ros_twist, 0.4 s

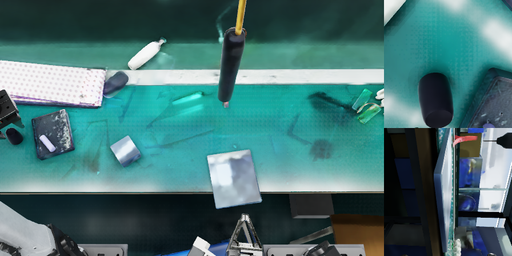R 85 -104 10, 99 -8 -8, 7 -1 100, 58. L 284 420 60, -2 -1 -100, 60 -80 0, 43. Camera 3 -2 720, 40 1 -92, 0 -100 -1

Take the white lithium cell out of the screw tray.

right_twist: {linear: {x: 0.000, y: 0.000, z: 0.000}, angular: {x: 0.00, y: 0.00, z: 0.00}}
right_gripper: {position: 0.056}
left_twist: {linear: {x: -0.013, y: -0.078, z: 0.007}, angular: {x: 0.01, y: -0.01, z: 0.10}}
left_gripper: {position: 0.036}
